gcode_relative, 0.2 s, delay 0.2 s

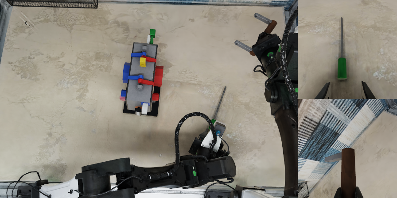R 444 -327 294, 87 -5 -50, -41 -65 -64, 17. L 215 -224 51, 76 -35 -54, -40 -92 3, 36. Camera 33 -11 1002, 30 0 -95, 3 -100 1

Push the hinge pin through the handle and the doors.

T1 G91 G1 X0.0 Y0.0 Z0.0 A0.0 B0.0 C0.0 S0.0
T2 G91 G1 X0.0 Y0.3 Z1.0
